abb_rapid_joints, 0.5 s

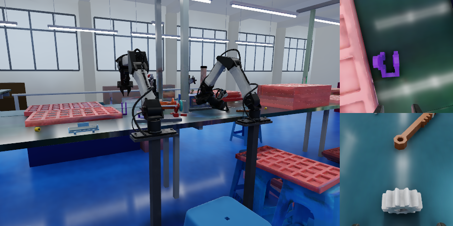R joints 16 123 70 -57 56 114, 330 -360 33, 5 -85 -52, -100 -5 -1, 66. L joints 1 134 130 -57 7 13, 571 296 147, 48 -12 -87, -24 -97 0, 24. Camera -882 649 288, 89 -42 -18, -43 -90 0
T_ROB_R: MoveAbsJ [16.3,122.8,70.1,-57.0,56.4,114.0], vmax, fine, tool0;
T_ROB_R: g_MoveTo 66.2;
T_ROB_L: MoveAbsJ [0.6,134.4,130.4,-56.8,7.3,12.7], vmax, fine, tool0;
T_ROB_L: g_MoveTo 24.4;

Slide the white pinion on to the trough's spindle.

T_ROB_R: MoveAbsJ [12.9,122.5,65.7,-48.0,59.3,107.3], vmax, fine, tool0;
T_ROB_R: g_MoveTo 67.5;
T_ROB_L: MoveAbsJ [0.6,134.4,130.4,-56.9,7.3,12.7], vmax, fine, tool0;
T_ROB_L: g_MoveTo 25.2;
